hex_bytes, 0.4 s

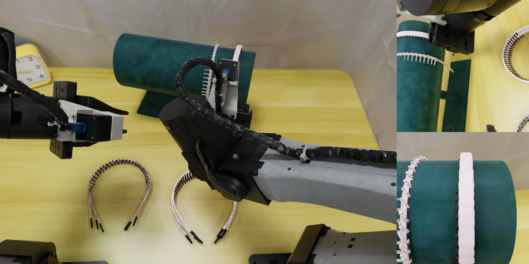R 65 422 355, 23 27 93, 97 -5 -23, 6. L -116 363 253, 77 55 33, -9 61 -79, 25. Camera 592, 2 84 54, 100 -2 0

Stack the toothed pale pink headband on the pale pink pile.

8059AD7EB7FB80B80CFFF95F7DA9A380D8147F5B80
